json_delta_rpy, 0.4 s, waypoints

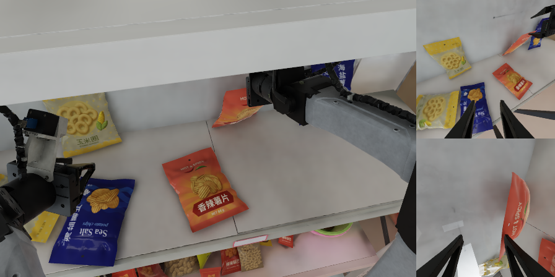R 493 -83 245, 88 11 -47, -47 -7 -88, 68. L 233 265 278, 80 -29 -52, -33 -94 1, 41. Camera -63 69 682, 64 -5 -76, -8 -100 0

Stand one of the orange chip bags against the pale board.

{"right": {"position": {"x": -6.0, "y": 0.2, "z": 11.9}, "rotation": {"roll": 0.5, "pitch": -1.0, "yaw": 0.6}, "grip": 0.74}, "left": {"position": {"x": -0.2, "y": -0.2, "z": -0.2}, "grip": 0.43}}
